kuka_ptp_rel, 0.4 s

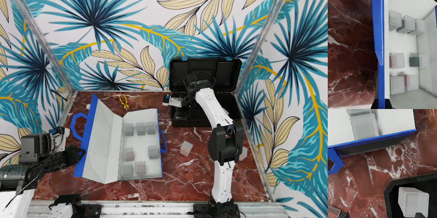R joints 13 116 113 -71 -22 -66, 423 -139 176, 14 43 -89, 99 -15 8, 67. L joints 3 39 59 -70 22 -18, 177 248 245, 59 -34 -73, 7 -88 47, 5. Camera -111 -66 884, 62 -1 -78, 0 -100 1

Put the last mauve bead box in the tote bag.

R: PTP_REL {A1 -4.58, A2 9.34, A3 12.60, A4 -4.47, A5 -1.84, A6 -2.82}
L: GRIP(0.0)
